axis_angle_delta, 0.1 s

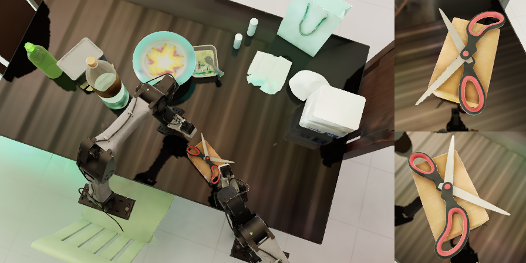R 201 -92 191, 55 38 -75, 56 -83 -1, 18. L 315 87 184, -22 -68 -70, -96 28 3, 18. Camera 100 -29 1249, 22 7 -97, 31 -95 0

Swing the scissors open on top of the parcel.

right position: -0.2 -0.2 0.2; rotation: -0.92 0.31 -0.25 1.6; gripper: 1.7
left position: -0.3 0.0 0.8; rotation: 0.12 -0.53 -0.84 1.0; gripper: 1.7
